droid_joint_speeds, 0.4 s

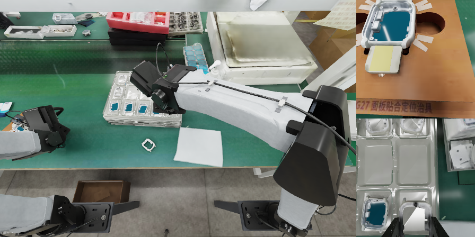R joints 51 121 101 -53 24 51, 353 14 114, 48 -4 -87, -6 -100 1, 36. L joints 19 96 27 16 -34 -35, 274 502 15, 29 69 -66, 92 -40 -2, 8. Camera 57 -4 565, 47 -1 -88, -1 -100 0

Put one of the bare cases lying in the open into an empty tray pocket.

[0.01, 0.03, -0.15, 0.19, 0.00, 0.01, 0.66, 0.03, 0.02, 0.01, 0.02, 0.01, 0.05, 1.00]
